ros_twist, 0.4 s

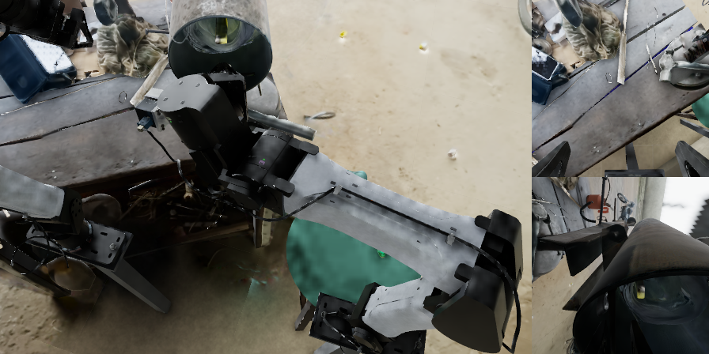R 224 30 346, 91 34 -23, 21 10 97, 23. L 270 355 300, 46 0 -89, -1 -100 -1, 95. Camera -151 -154 785, 46 14 -88, 30 -95 0

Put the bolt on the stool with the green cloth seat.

right_twist: {linear: {x: -0.002, y: 0.000, z: -0.001}, angular: {x: 0.00, y: 0.00, z: 0.00}}
right_gripper: {position: 0.022}
left_twist: {linear: {x: 0.000, y: 0.000, z: 0.000}, angular: {x: 0.00, y: 0.00, z: 0.00}}
left_gripper: {position: 0.095}
